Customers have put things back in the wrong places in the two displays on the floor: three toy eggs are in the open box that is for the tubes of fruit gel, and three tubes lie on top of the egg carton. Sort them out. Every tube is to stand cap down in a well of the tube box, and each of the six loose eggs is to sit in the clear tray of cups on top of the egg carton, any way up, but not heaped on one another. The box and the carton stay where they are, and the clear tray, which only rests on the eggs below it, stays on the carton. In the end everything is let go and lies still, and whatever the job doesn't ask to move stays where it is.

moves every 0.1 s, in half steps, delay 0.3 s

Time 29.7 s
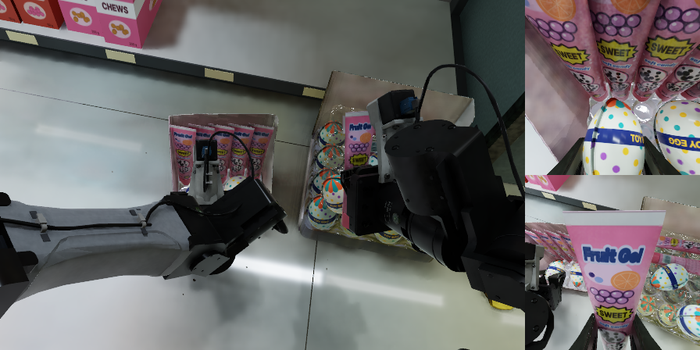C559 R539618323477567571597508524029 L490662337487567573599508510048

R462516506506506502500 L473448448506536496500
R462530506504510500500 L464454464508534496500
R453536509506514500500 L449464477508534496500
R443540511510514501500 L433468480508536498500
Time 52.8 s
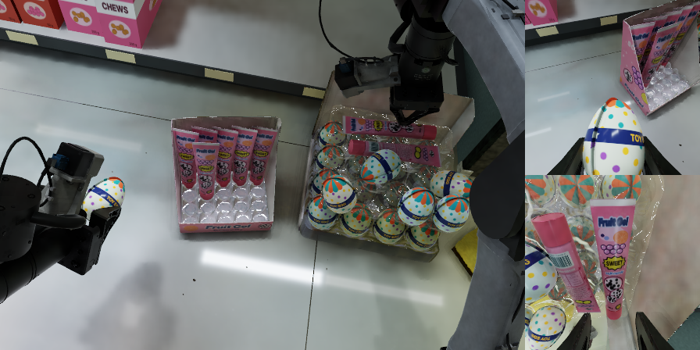C559 R569636365517598507510491599041 L460641321535557574590501457049

hold
R500518502
R500536504502500500500
R504562498
R507570488
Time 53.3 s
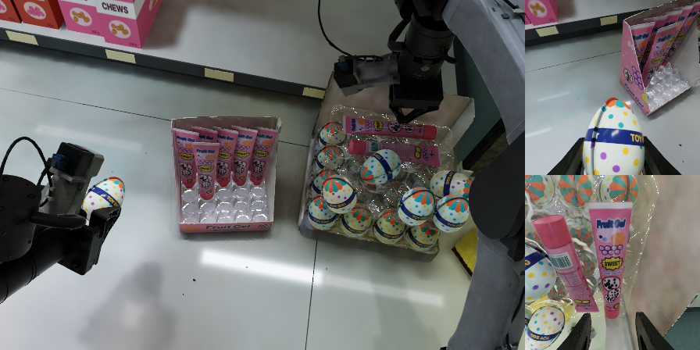C559 R568635365516598509509490599041 L460641321535557574590501457049

R509552487
R511536487
R509516491
R508502493
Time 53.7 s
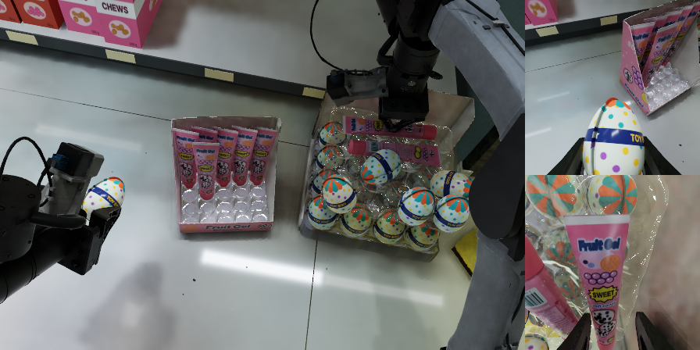C559 R568646367516598509509490599041 L460641321535557574590501457049

R508500493
R508500493
R508500493
R508500493
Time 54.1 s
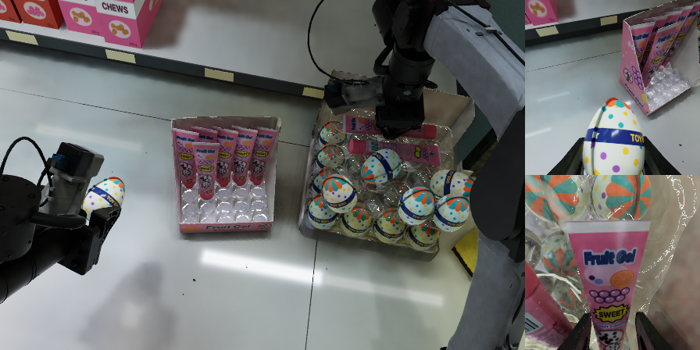C559 R568649367516598508509490599041 L460641321535557574590501457049

R507500490
R505500490
R503500490498500500495
R502500492498500500495
R502500494498500500490
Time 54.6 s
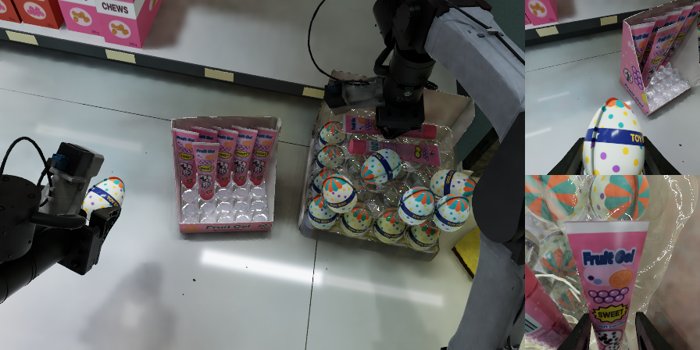C559 R568649367516598510508488599041 L460641321535557574590501457049

R502500496500500500490
R502500498500500500490
R502498498500500500490
R500498500500500500495
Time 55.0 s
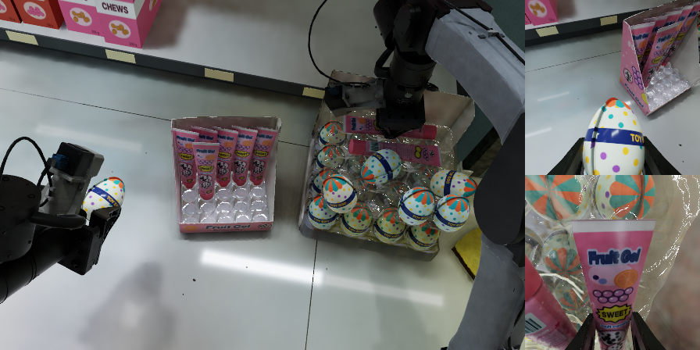C559 R568649366516598510508489599031 L460641321535557574590501457049

R500498502500500500495
R500472502506506506495
R500446502511510513505
R492418500519514523500
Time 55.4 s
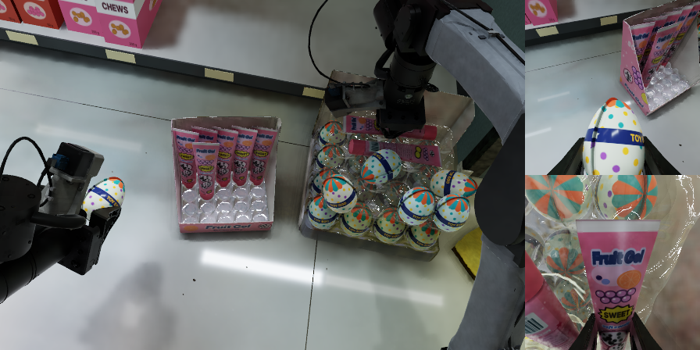C559 R568649366516598510508489599029 L460641321535557574590501457049

R480394501526520532500
R450388491534524540500
R425398481535526544500
R412414467531528546500
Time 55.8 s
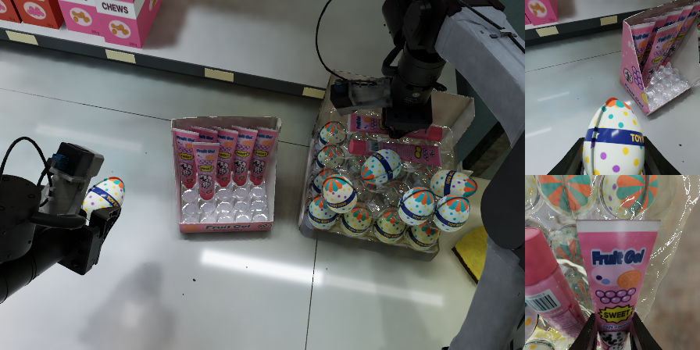C559 R569645364513599510511488599029 L460641321535557574590501457049

R402430460527526548500
R396438458523526550500
R399438456523528550500
R404438458521528549500
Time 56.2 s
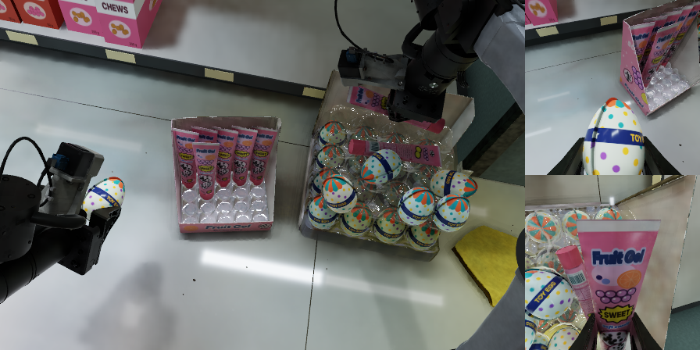C559 R562630360498596527526474593029 L460641321535557574590501457049

R410440458519528547500
R432456470514522539500
R432464470514522539500
R428466468518524541500
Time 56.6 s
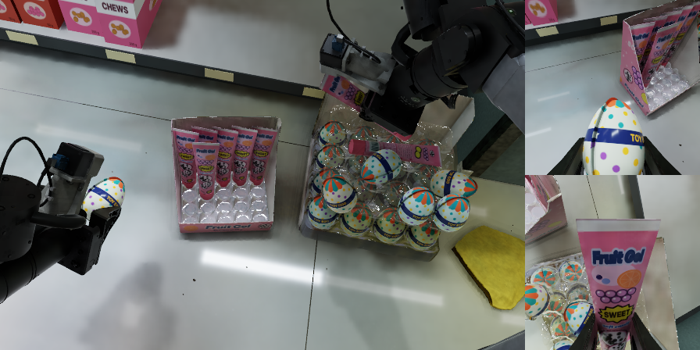C559 R546621353480588544543467584029 L460641321535557574590501457049

R420470461519526543500
R426474461521530545500
R434490466519532545500
R442504468517534543500
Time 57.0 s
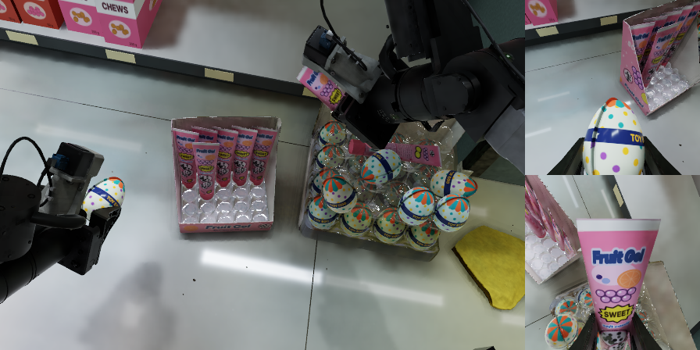C559 R534616348468577555555468577029 L460641321535557574590501457049

R446518471517536543500
R449524475517536543500
R457538477520536541500
R461546480520538541500
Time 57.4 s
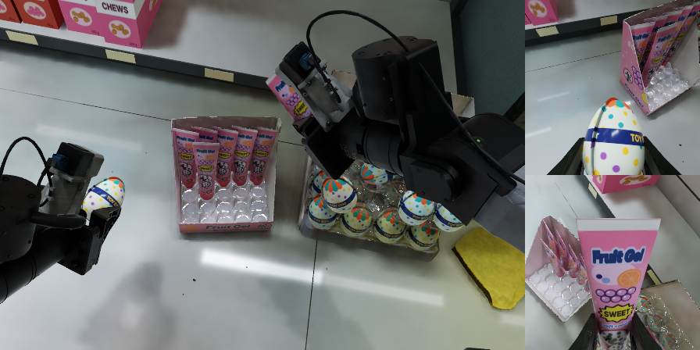C559 R521617342459560569569471566029 L460641321535557574590501457049

R483532489510530529500
R486538493510530527500
R476546497516530531500
R477554491509524523500
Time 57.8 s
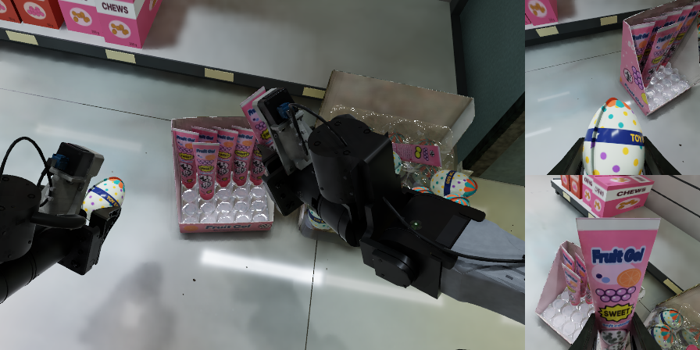C559 R513624337457544579580478556029 L460641321535557574590501457049

R481570487507526518500
R473558488514528527500
R477552489511524523500
R487564491507524514500
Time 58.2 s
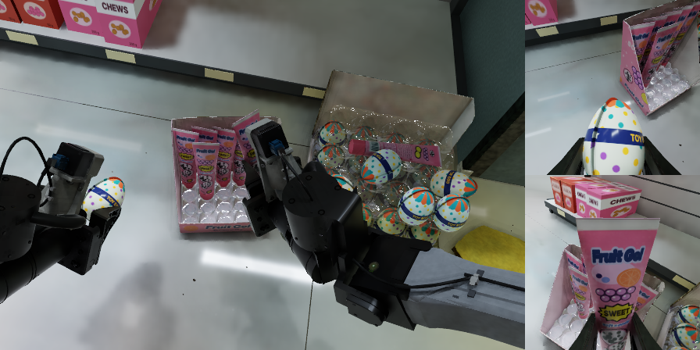C559 R508631335460530587588485546029 L460641321535557574590501457049

R486548495511522519500
R482548495511520519500
R486552493505516512500
R494540504504512508500
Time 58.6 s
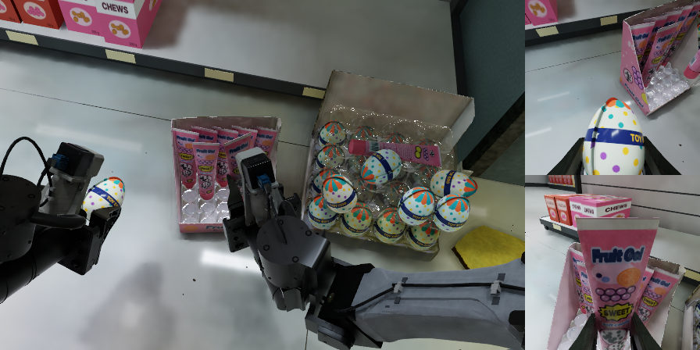C559 R503638334465517592593494537029 L460641321535557574590501457049

R497526510502510506500
R495518514500506504500
R493512518500504504500
R491508517502502506500
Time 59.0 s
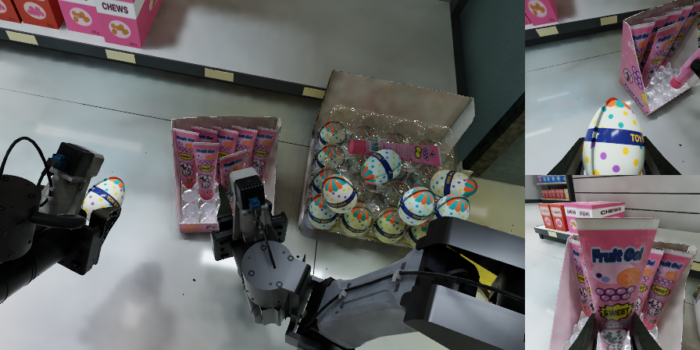C559 R501645333470510595595498531029 L460641321535557574590501457049

R489506521502502508500
R487506521502502508500
R483502517502500508500
R481496513502500508500
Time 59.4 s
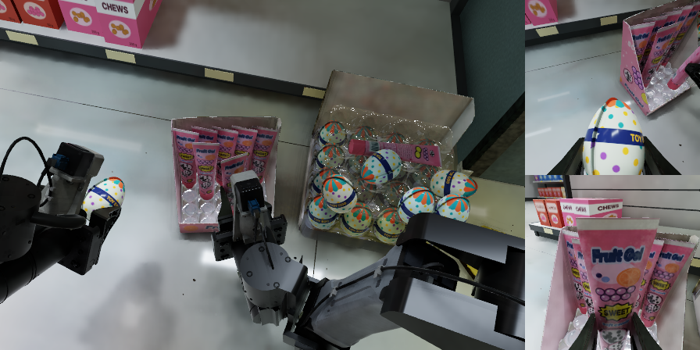C559 R502648334472511595596497529029 L460641321535557574590501457049

R481492511502498508500
R481492509502498508500
R481492509502498506500
R481492509502498508500
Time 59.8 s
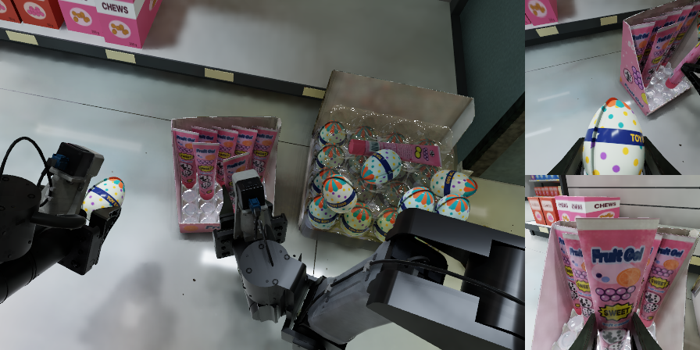C559 R503649336473511596596497528029 L460641321535557574590501457049

R486494507502498506500
R494498504
hold
hold
hold
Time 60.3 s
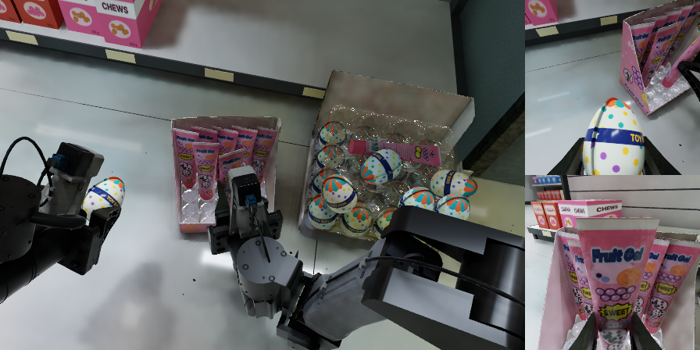C559 R501649337472509595596499528029 L460641321535557574590501457049

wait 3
R500504508500502500500
R499506514500504500500
R499508512
R500508506
R500508502
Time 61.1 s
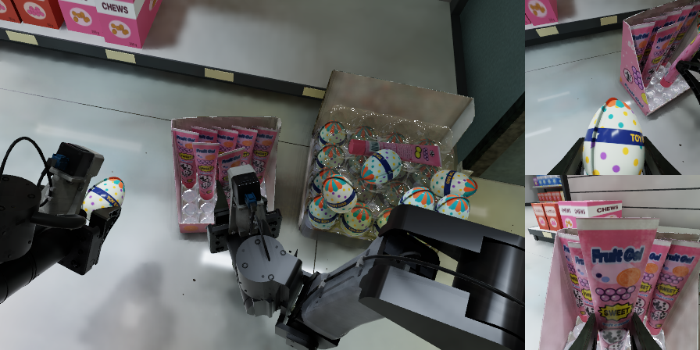C559 R500649338472509596596500528029 L460641321535557574590501457049

R500510500
R500512500
R500514500
R500516500
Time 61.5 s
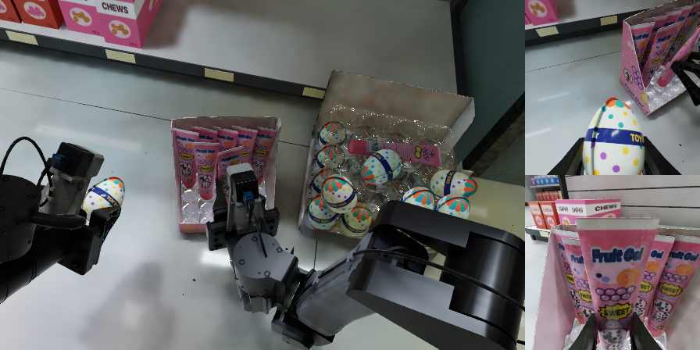C559 R500650339473509596596500527029 L460641321535557574590501457049

R502518500
R502512500
R502514500
R502514500
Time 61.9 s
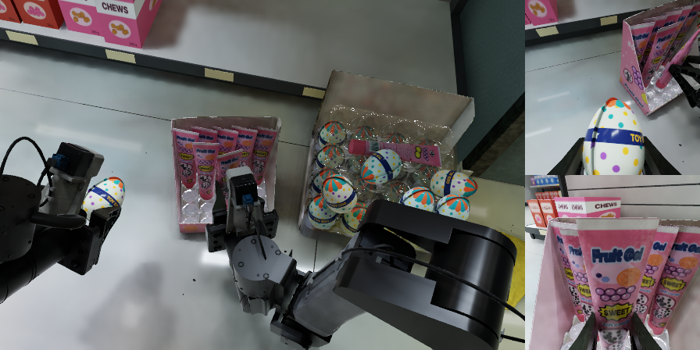C559 R500652339473509596596500527029 L460641321535557574590501457049

R502514500
R502510500
hold
hold
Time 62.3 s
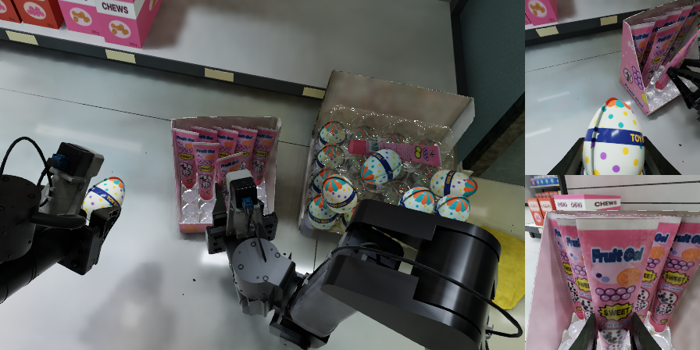C559 R500655339473509596596500527029 L460641321535557574590501457049

hold
R500502498500502500516
R500502498500502500516
R500502498500502500510
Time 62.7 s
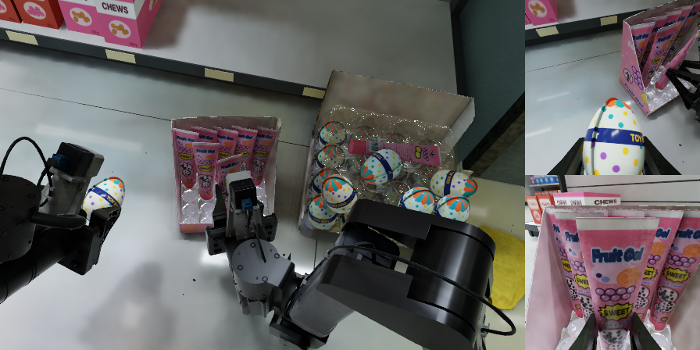C559 R500655339473509596596500527029 L460641321535557574590501457049

R500502498
hold
hold
R507494476494506504500
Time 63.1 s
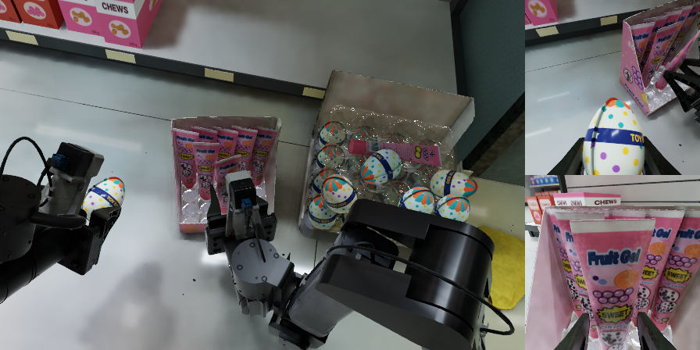C559 R500655339473509596596500527044 L460641321535557574590501457049

R515488457487512509500
R526468441481518517500
R538442438480524531500
R556424463479532541500
R569418488477536547500
R573412511477540551500
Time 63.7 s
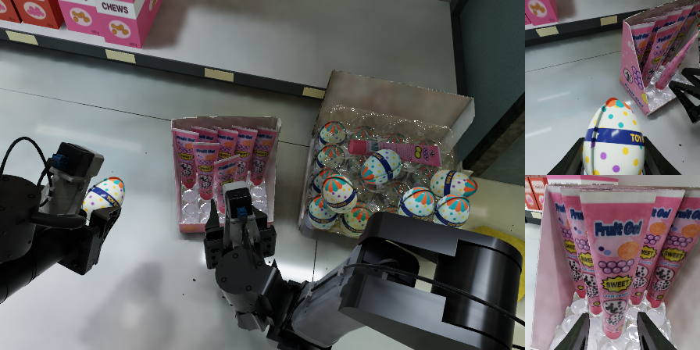C559 R501657333478520595597499523044 L460641321535557574590501457049

R563400524478538557500
R562398532480540559500
R560406530479536555500
R554414527477532553500
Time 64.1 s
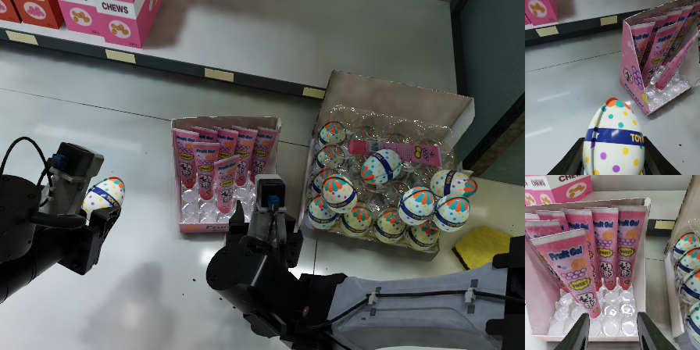C559 R514646330494535593599510502044 L460641321535557574590501457049

R554418527475532551500
R553424525475530549500
R551428523475530549500
R551438521473530546500
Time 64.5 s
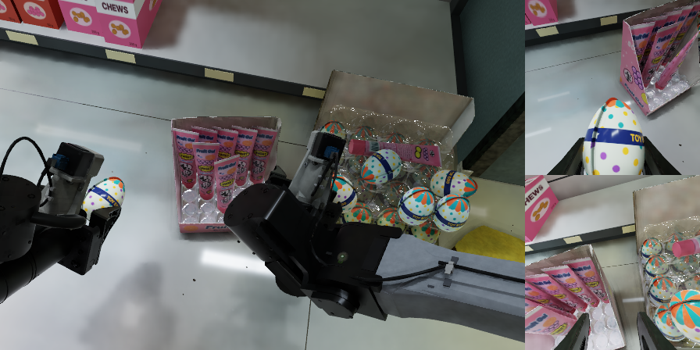C559 R524635334505547588595524482044 L460641321535557574590501457049

R551444519473528544500
R549454517473528542500
R547464515473526540500
R543476517472526538500
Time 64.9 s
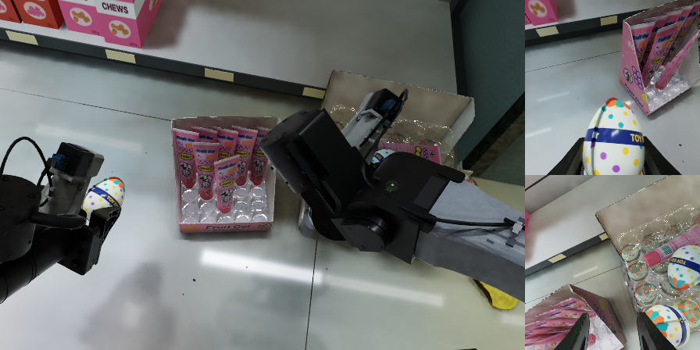C559 R536624340513563576582536456044 L460641321535557574590501457049

R541490517470526536500
R539502514468526534500
R539504512468526534500
R537510512468526534500
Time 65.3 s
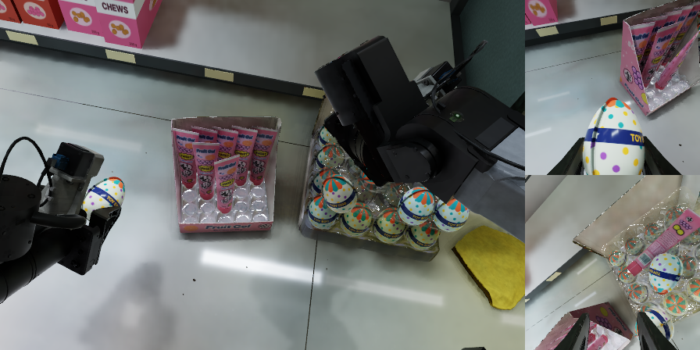C559 R545619343514574566568541439044 L460641321535557574590501457049

R535514512470526534500
R533524512470526534500
R533528510470526534500
R533532510470526534500
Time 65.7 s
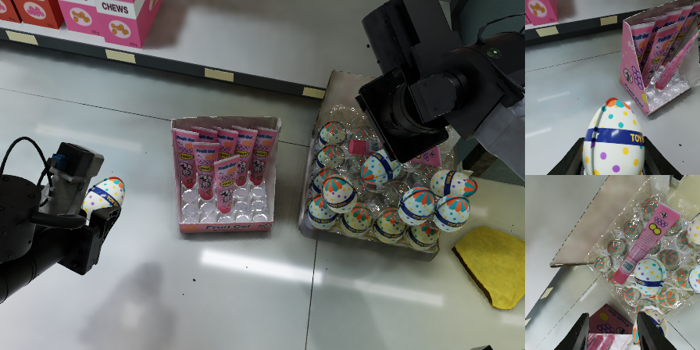C559 R554620347512586549550538422044 L460641321535557574590501457049

R532534508470526534500
R531534510470526534500
R528532508472526532500
R514520505480518527500
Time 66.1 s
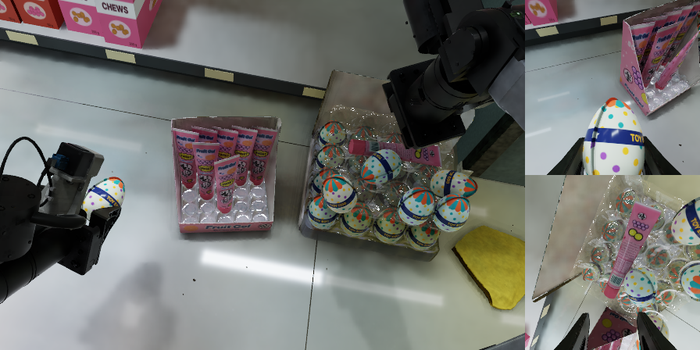C559 R562626350506594533530530409044 L460641321535557574590501457049

R510514503485514523500
R508510502485512521500
R514512503485512519500
R510512501487512515500
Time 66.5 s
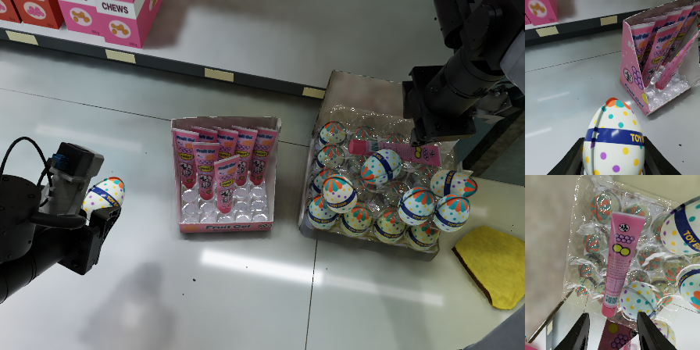C559 R568632352496598518512518402044 L460641321535557574590501457049

R506508498489508513500
R504504498491508511500
R508504498491508511500
R510506499489508511500
